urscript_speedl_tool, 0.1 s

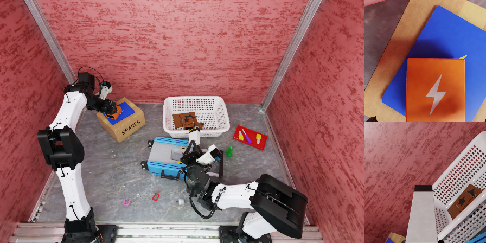R 60 663 432, 5 -1 100, 63 78 -2, 20. L -367 702 668, 14 87 47, 96 0 -29, 81. Camera 882, 1 77 64, 100 -1 0

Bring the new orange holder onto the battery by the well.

speedl(in_tool([0.000, 0.000, 0.000, 0.00, 0.00, 0.00]), a=5) # right
rq_move(231) # right
speedl(in_tool([-0.004, 0.001, 0.037, -0.02, -0.02, 0.01]), a=5) # left
rq_move(27) # left
